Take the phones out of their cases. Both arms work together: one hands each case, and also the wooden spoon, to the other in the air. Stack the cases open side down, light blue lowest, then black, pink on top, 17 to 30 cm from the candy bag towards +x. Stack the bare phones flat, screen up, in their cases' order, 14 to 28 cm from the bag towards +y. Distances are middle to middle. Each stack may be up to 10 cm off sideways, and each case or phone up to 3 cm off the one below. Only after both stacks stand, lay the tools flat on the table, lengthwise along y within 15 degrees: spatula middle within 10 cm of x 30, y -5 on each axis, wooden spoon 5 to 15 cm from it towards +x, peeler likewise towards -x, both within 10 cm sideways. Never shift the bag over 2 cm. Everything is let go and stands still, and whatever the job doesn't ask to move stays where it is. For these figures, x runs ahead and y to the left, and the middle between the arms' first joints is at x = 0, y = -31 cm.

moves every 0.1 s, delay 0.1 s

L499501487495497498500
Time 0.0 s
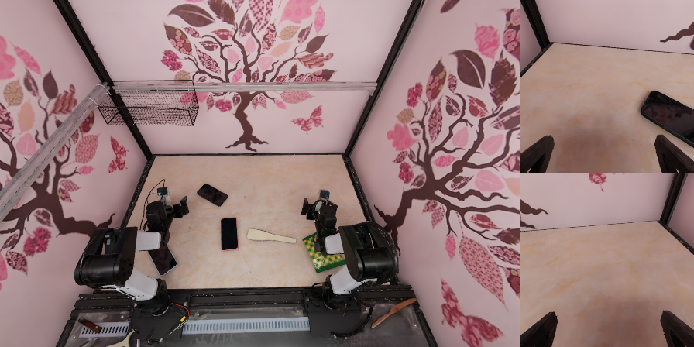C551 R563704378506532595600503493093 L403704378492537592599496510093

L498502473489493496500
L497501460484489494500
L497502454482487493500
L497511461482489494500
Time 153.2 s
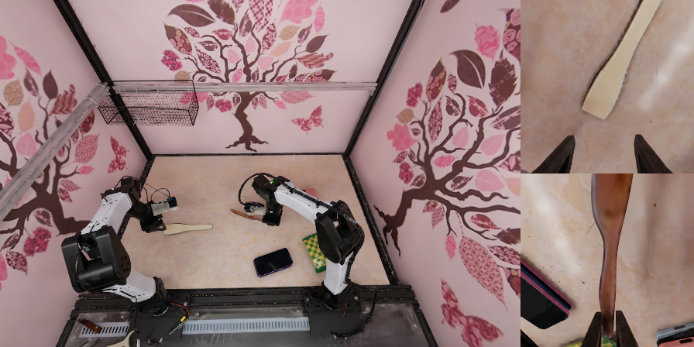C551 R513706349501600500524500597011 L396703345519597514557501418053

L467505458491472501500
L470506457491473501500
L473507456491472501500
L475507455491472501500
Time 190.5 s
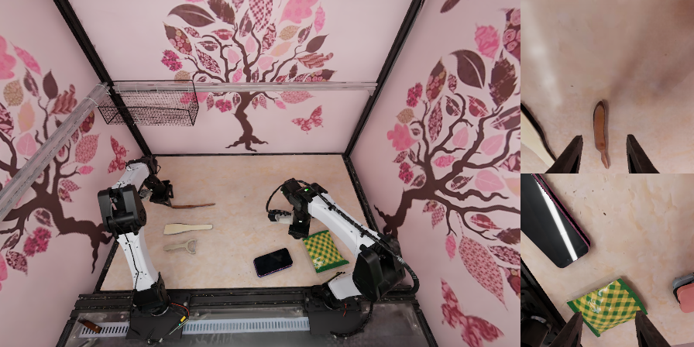C551 R536694335500600500523500597046 L394715380520598499496502600038

L505474502505501500500
L505475504506501500500
L505475505506501500500
L504476506506501500500
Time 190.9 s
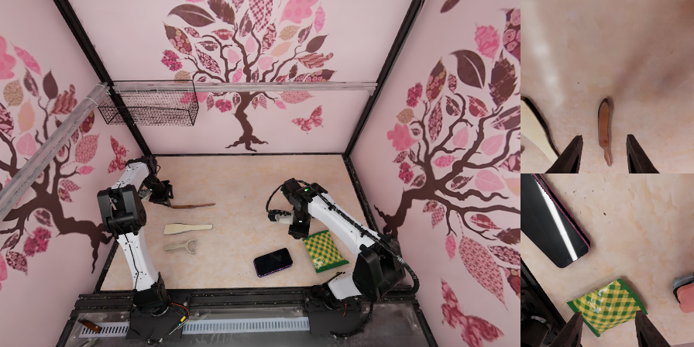C551 R536694335500600500523500597046 L395713379520598498496503600038

L504481506505501500500
L502489504503501500500
L502498502
L503502500
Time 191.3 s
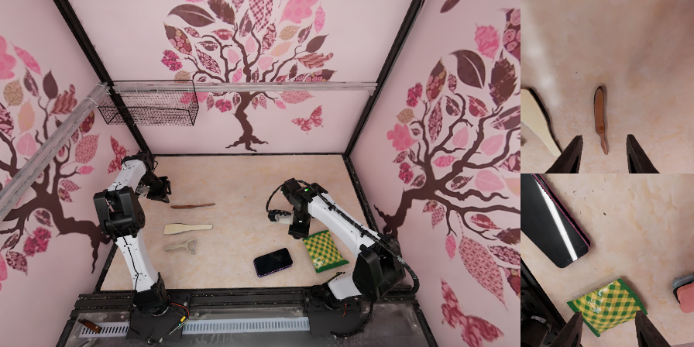C551 R536694335500600500523500597046 L394708380519598502496498600038

L502503501
L502503501
L502503501
L502503501
L501502501
L501502501
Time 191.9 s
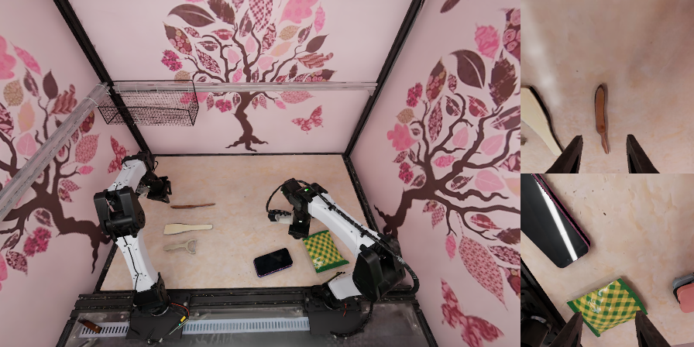C551 R536694335500600500523500597046 L395708380519598502497498600038

L500503501
L500503501
L500503501
L500503500
L500503500
L500503500
L500503500
L500503500
L500502500
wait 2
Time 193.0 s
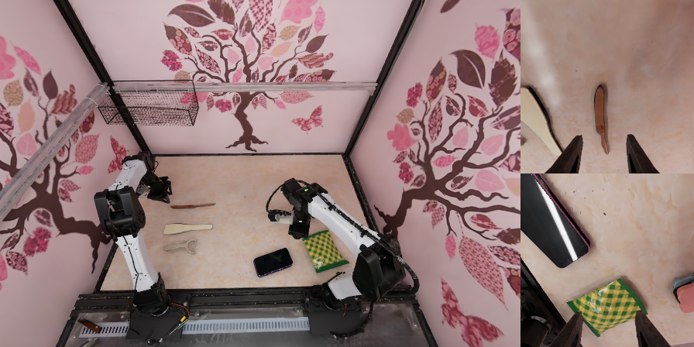C551 R536694335500600500523500597046 L395708380519598502497499600038

hold
hold
hold
hold
